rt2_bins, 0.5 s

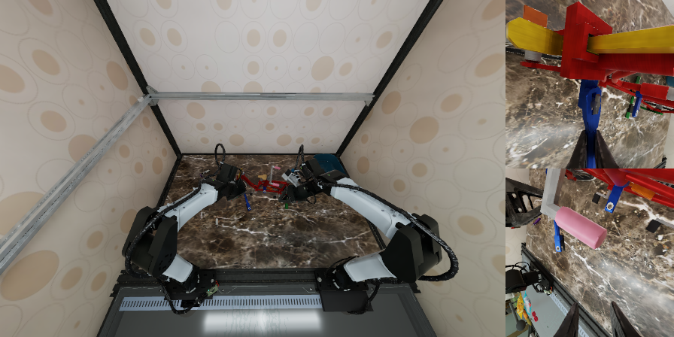R 279 -80 182, 6 66 -75, 31 -72 -62, 31. L 357 100 131, 42 -43 -80, 19 -82 54, 9. Camera -55 63 793, 65 -1 -76, -1 -100 1

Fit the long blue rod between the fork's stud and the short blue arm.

0 128 128 128 128 128 128 168 132 121 127 123 116 184 255
